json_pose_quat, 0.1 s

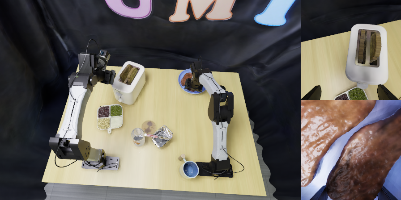R 513 -218 22, 22 -1 -98, -15 -99 -2, 67. L 399 282 308, 68 -15 -72, -24 -97 -2, 77. Camera -100 44 1002, 46 1 -89, 6 -100 1
{"right": {"position": [0.513, -0.218, 0.022], "rotation": [0.002, -0.991, 0.075, -0.110], "gripper": 0.067}, "left": {"position": [0.399, 0.282, 0.308], "rotation": [0.035, 0.920, -0.114, 0.373], "gripper": 0.077}}

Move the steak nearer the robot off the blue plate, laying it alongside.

{"right": {"position": [0.514, -0.217, 0.043], "rotation": [0.002, -0.991, 0.070, -0.110], "gripper": 0.060}, "left": {"position": [0.444, 0.243, 0.283], "rotation": [0.070, 0.899, -0.158, 0.403], "gripper": 0.072}}
